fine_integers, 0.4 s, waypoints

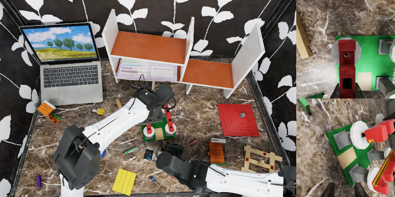R 213 -39 69, 70 26 -66, 71 -29 64, 31. L 331 28 101, 27 4 -96, 11 -99 -1, 18. Camera 22 40 818, 49 -2 -87, -3 -100 1
21345,-3852,6864,20342,16860,11215,3069,33064,2832,10098,-30864,-1765,-4232,1791

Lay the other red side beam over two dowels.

21351,-3871,6843,20368,16865,11236,3102,32841,3014,9705,-30858,-1999,-4223,296
